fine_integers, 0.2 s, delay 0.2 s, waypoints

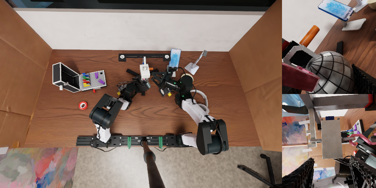R 361 -50 266, 43 90 -2, -3 -1 -100, 54. L 420 -2 109, 79 -57 -23, -56 -52 -65, 70. Camera 26 39 902, 33 -2 -94, 0 -100 2
36124,-4969,26576,-15591,3701,-3332,5381,42020,-173,10897,-18879,15047,-19080,6964

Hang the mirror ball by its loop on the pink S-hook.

36071,-4883,26572,-15585,3673,-3377,5368,40821,229,10697,-18945,14729,-19256,2790
